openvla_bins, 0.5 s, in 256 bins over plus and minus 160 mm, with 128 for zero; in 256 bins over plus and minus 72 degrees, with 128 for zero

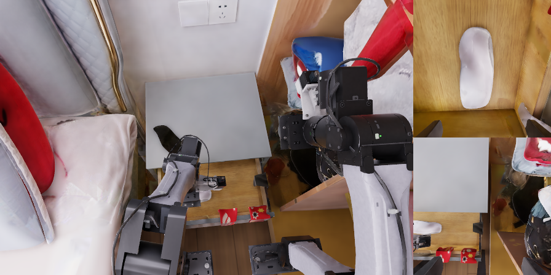R 205 -19 584, -4 -7 100, 99 -10 3, 74. L -57 173 845, 0 42 91, 11 90 -42, 78. Camera 844, -2 -39 -92

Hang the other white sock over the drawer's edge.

128 128 128 128 128 128 209 129 138 152 128 128 127 221
